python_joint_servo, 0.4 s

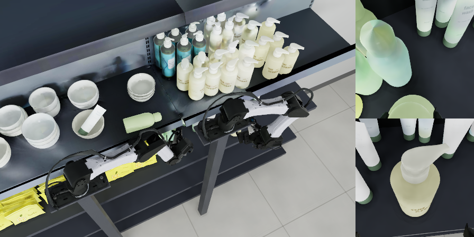R joints -101 192 81 11 -55 -101, 96 -549 -351, 83 -6 -56, -8 -100 -1, 91. L joints -80 202 128 21 -35 -36, 190 -186 -359, 66 -39 -64, -52 -85 -1, 37. Camera -516 156 1116, 48 -23 -84, -43 -90 0
right.servo_j([-1.755, 3.350, 1.406, 0.189, -0.957, -1.768])
right.gripper.move(0.091)
left.servo_j([-1.392, 3.519, 2.225, 0.373, -0.611, -0.628])
left.gripper.move(0.037)

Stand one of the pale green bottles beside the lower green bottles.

left.servo_j([-1.381, 3.573, 2.327, 0.357, -0.626, -0.609])
left.gripper.move(0.000)
